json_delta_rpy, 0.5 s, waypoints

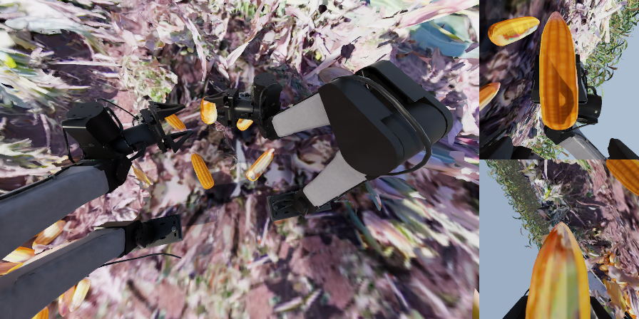R 346 -3 279, 37 90 -21, -49 0 -87, 45. L 283 71 320, 37 -90 -21, 48 0 87, 78. Camera 48 -14 715, 24 -11 -96, -18 -98 7

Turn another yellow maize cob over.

{"right": {"position": {"x": 0.3, "y": 0.0, "z": 4.5}, "rotation": {"roll": 0.2, "pitch": -0.6, "yaw": 0.0}, "grip": 0.37}, "left": {"position": {"x": 0.0, "y": 0.1, "z": 0.0}, "grip": 0.86}}
